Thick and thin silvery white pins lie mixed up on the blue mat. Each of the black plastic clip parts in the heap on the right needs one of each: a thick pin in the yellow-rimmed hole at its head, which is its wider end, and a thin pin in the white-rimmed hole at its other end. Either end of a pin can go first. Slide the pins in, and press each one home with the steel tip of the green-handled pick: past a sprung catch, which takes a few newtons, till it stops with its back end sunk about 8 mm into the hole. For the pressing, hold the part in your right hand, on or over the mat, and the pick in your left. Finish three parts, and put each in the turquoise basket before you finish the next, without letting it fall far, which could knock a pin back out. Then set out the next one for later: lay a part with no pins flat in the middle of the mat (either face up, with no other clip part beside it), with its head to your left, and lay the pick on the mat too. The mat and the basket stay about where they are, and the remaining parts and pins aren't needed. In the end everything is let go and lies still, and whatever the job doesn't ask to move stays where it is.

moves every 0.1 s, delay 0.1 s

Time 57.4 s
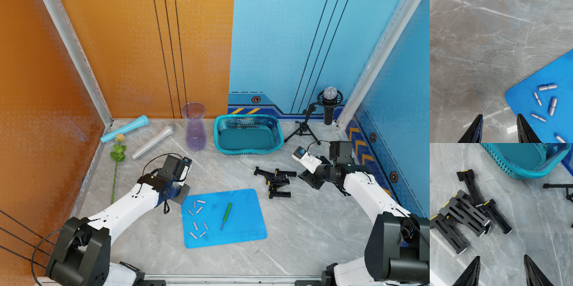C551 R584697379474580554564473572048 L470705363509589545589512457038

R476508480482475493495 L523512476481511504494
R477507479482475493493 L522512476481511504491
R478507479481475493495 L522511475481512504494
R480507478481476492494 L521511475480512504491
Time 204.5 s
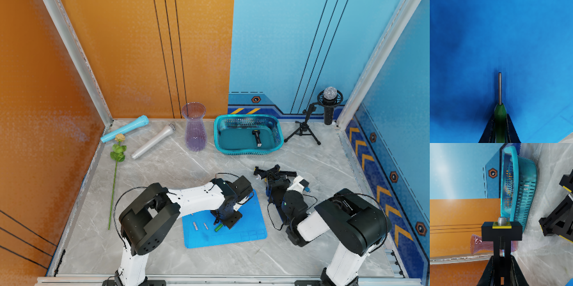C551 R552697378476510597504599490016 L513723342509599508570500428011

R466499483500489500490 L496449499501495499490
R467499483500490500490 L488445496502493498490
R470499483500490500490 L480451492501492499490
R471499483500491500490 L476458489500492500490
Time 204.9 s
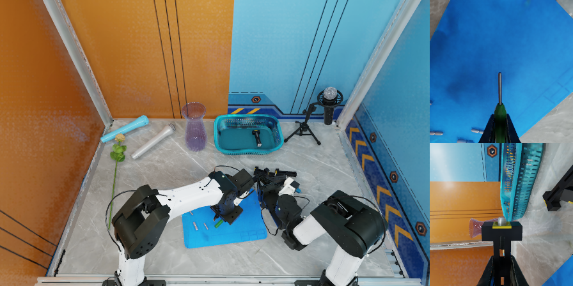C551 R541698373466511593506599491016 L513712342510599509571499430011

R477499486500492500490 L479467491500493501490
R480499487500493500490 L485475496500494501490
R482499488500494500490 L491481500500495500490
R482499488500494500490 L495482504501496499490
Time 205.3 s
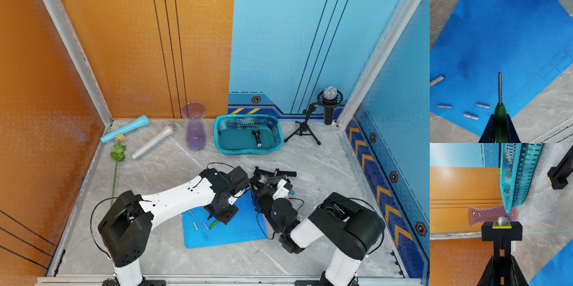C551 R535698369459511591506599491016 L508705338509599508574499432011

R484499489500494500490 L497482506502496499490
R487499491501495500490 L498482506502496499490
R488499491501496500490 L498483505502496499490
R487499491501495500490 L497485505502496499490
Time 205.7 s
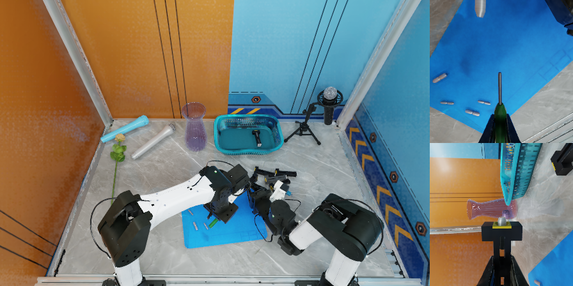C551 R532698367456511589507599491016 L508703338509599508574499433011

R487498491500495500490 L496486505501496499490
R489498492501496500490 L497486506502496499490
R490498493500497500490 L497487506502496499490
R492498495 L498488505502497499490
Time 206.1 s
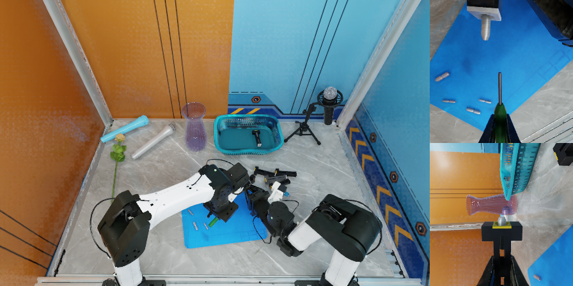C551 R529698365453511588507599492016 L508702339508599508575499434011

R494498496 L497489504502497499490
R495498497 L497489505502497499490
R495498497 L498489505502497499490
R495498497 L498489505502497499490
R495498497 L498489505502497499490
R496498498 L498489505502497499490
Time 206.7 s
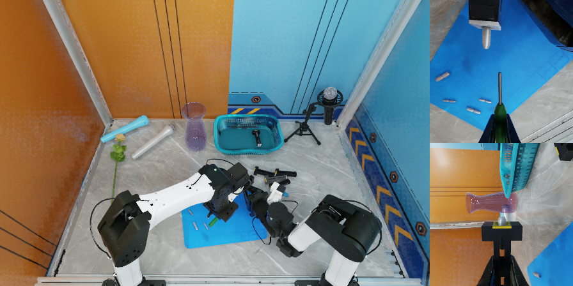C551 R528698365452511587507599491016 L508701339508599508575499434011

R497497499 L498489505502497499490
R498496500 L498491504502497499490
R498495500 L497494502
R498495500 L497496501
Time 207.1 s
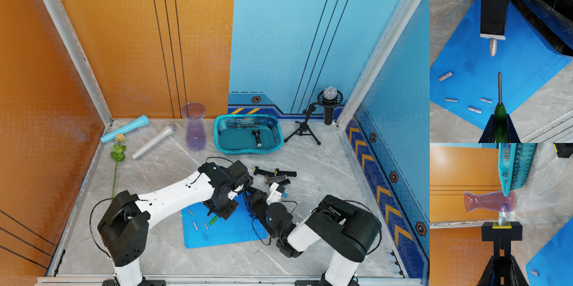C551 R528699364452512587508599491016 L508700340509599508576499435011

R498495500 L498496501
R499494500 L498496501
R499494500 L498496501
R499495500 L498496501
R499495500 L498496501
R499495500 L498496501
R499495500 L498496501
R499494500 L498496501
R499495500 L499498500
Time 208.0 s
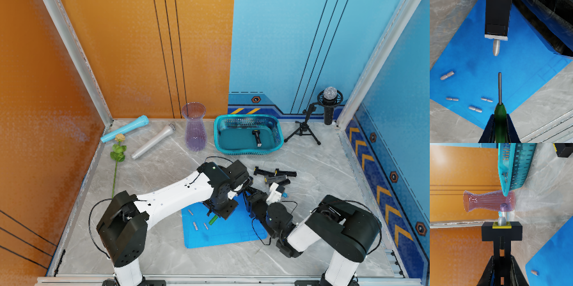C551 R528699364451512587508599491016 L508699340509599509577499436011

R499495500
R499497500
R499497500
R499497500
R497497499501499501490 L500502500499497500490
R495497498 L500503499498494500490
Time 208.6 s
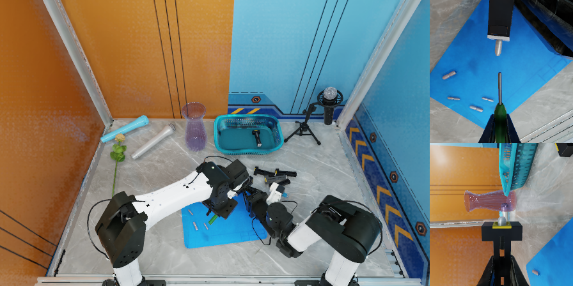C551 R528698364451512587508599491016 L508698340509599510577499436011

R494497497501498501490 L500503500499494500490
R494497496 L500503500499496500490
R496496498 L500503500
R497497499 L500503500
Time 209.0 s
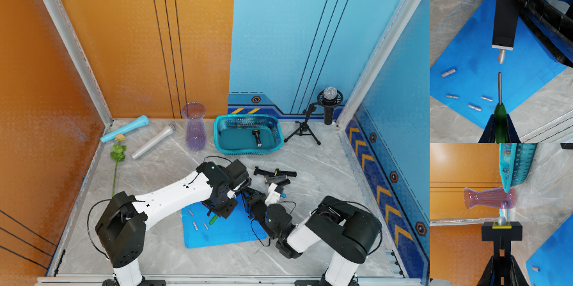C551 R526698363449512585508599491016 L507698340509599510580499440011

R499497501 L500503500
R500496502 L500503500
R500496502 L500503500
R500497502 L500503500
R500497502 L500503500
R500497502 L500502500
R500497502 L500502500
R500497502 L500502499
R500497501 L500502499
R500497501 L500502500
R500497502 L500502499
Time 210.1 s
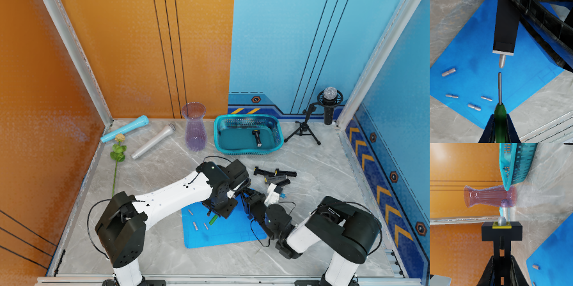C551 R526698362449511585508599491016 L507698340509599510580498440011

R500498501 L500502499
R500498501 L500502499
R500498501 L500502499
R500498501 L500502499
R500498501 L500502499
R500498501 L500502499
R500498501 L500502499
R500498501 L500502499
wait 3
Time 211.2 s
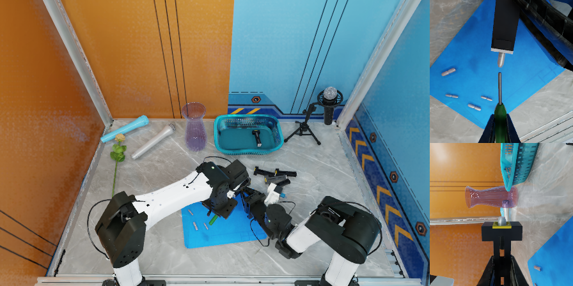C551 R525697363449511586507599492016 L507699340509599510580499440011

R498500498501498499490
R496500496501497499490
R494500494501497499490
R492500493501496499490
R491501492501496498490
R492501493501496498490
R491501492500495498490 L503499503501501499490
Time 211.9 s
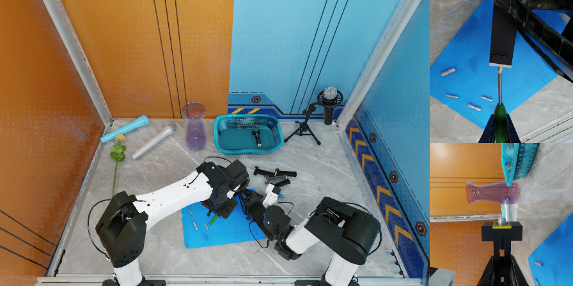C551 R523697361447510584507599492016 L507699340509599509580499440011

R491501492500494499490 L506498506502501498490
R490501491500493499490 L508497508503501497490
R489502491500493498490 L510495510504501495490
R486502488500492498490 L513493512506501494490
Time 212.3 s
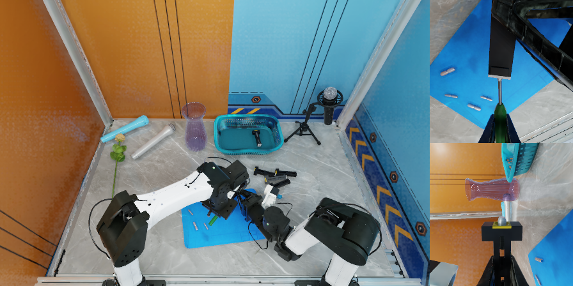C551 R522697360446510583507599493016 L507700340508599509580499440011

R484502486500490499490 L515492514507500493490
R481502484500488499490 L517490517508500492490
R479502482500487499490 L519489519509500491490
R477502480500486499490 L522488521510501490490
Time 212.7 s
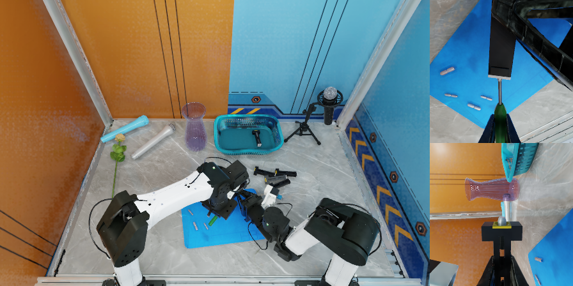C551 R522697359446510583507599493016 L507700340508599509580499440011

R476502479500485499490 L524487524511500489490
R476501479500484499490 L526486526512500488490
R475501478500483499490 L528484528513500487490
R473501476500482499490 L530483530514500486490
R472501475500482500490 L532482532515500485490
R472501475500482500490 L532482532515500485490
R472501475500482500490 L532482532515500485490
R472501476500482500490 L532482532515500485490
R472501476500482500490 L532482532515500485490
R472501475500482500490 L532482532515500485490
R472501475500482500490 L532482532515500485490
R472501475500482500490 L532482532515500485490
R472501476500482500490 L532482532515500485490
R478501481500485499490 L524486524512500489490
R484501486500488499490 L516490517508501492490
R492501493500493499490 L509494509505501496490
R499501499500497499490 L504496504502501498490
R501501501500499499490 L502497502501501499490
R506501505500500499490 L502497502
R509501508500502499490 L502497502
R511501510500503500490 L502497502
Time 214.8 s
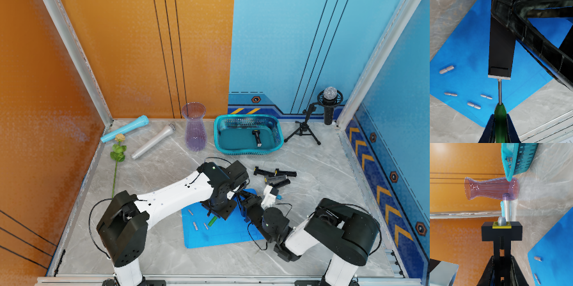C551 R521697359446510583508599493016 L507700339507599508580499440011

R512501510 L502497502
R511501509500502500490 L502497502
R510501508500502500490 L502497502
R508502507499502500490 L502497502
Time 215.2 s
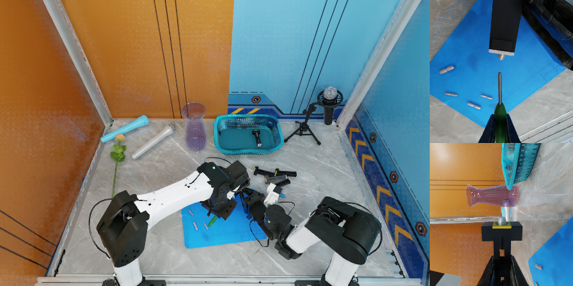C551 R525697362449510586507599493016 L507700339507599508580499440011

R507502505 L502497502
R505502504 L501497502
R504502503 L501498501
R503502502 L500497501501504499490
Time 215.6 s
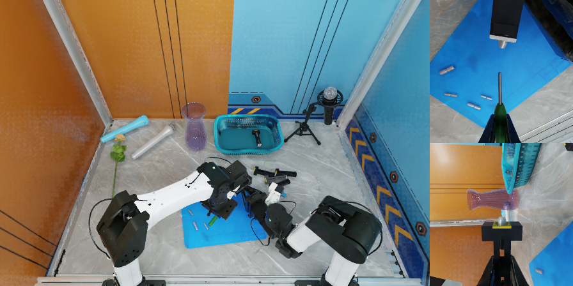C551 R526697363451510586507600492016 L507700340508599508580499440011

R502502502 L498497501502507499490
R502502501 L498497501502506499490
R502502501 L497497501501504499490
R502502501 L498495501
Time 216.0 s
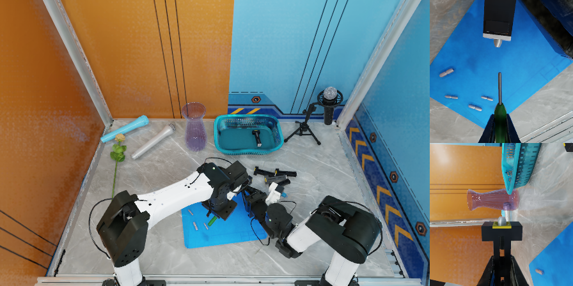C551 R527697363451510587507600492016 L507700339508599508577499437011

R502502501 L498494501
R502502501 L498494501
R501502501 L498494501
R501502500 L498494501
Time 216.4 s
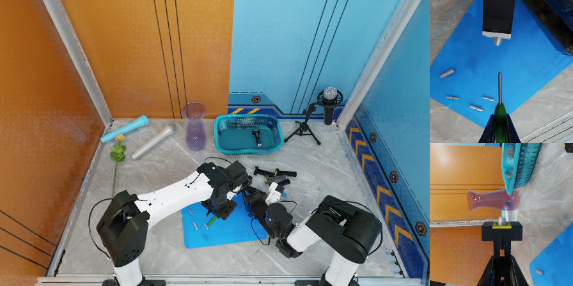C551 R527697364451510587506600492016 L507700340508599508577499436011

R501502500 L498494501
R501502500 L499494501
R501502501 L499495500
R501502501 L499498500
R501502500
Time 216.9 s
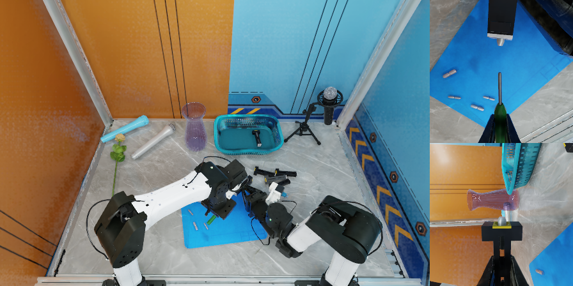C551 R527697364451510586506600492016 L506699340509599509577499436011

R501502500
R501502500
R501503500
R501503500
R501503500
R501503500
R501503500
R501503500
R501503500
R501503500
R501502500
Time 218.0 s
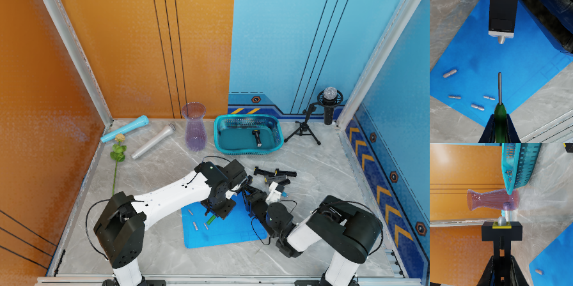C551 R527697364450510586506599492016 L506699340509599509577499436011

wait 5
R498501497 L500499500
R495501495500499499490 L500498500
R493501493500498499490 L500498500
R492501492500497500490 L501498500
R492500493 L501498500
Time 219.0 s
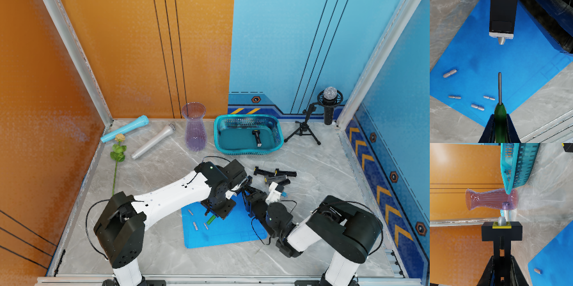C551 R527697364450511586507599492016 L506699340509599509577499436011

R492500492501497500490 L501498500
R491500492 L501498501
R492500492 L501498500
R494500494 L501498500
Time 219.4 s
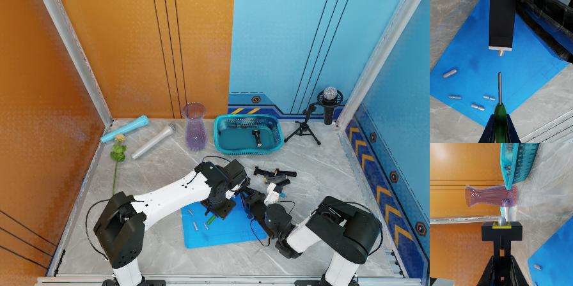C551 R525697362448511585507599492016 L506699340509599509577499436011

R497500497 L501498501
R498500498 L501498501
R498500498 L502498501
R498500498 L502498501
R498500498 L502498501
R499500498 L502498501
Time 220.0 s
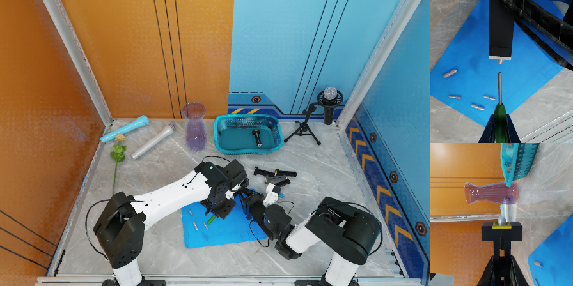C551 R524697361447510584507599492016 L506699340509599509577499436011

L502498501
R500502500 L502498501
R501503500 L502498501
R500503500 L502498501
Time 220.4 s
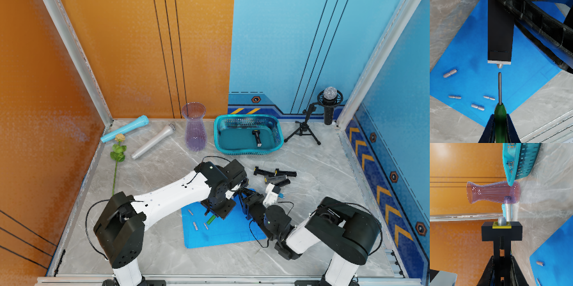C551 R523696361447509584506600493016 L506699340509599509577499436011

R500503500 L501499500
R500504500
R500503500
R500503500
R500503500
R500503500
R500503500
R500503500
R500503500
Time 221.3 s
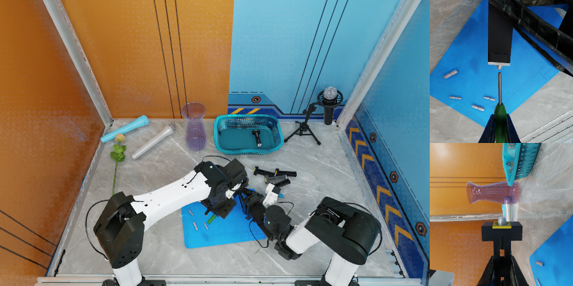C551 R523697361447509584506600493016 L506698340509599510577499436011

hold
hold
hold
hold
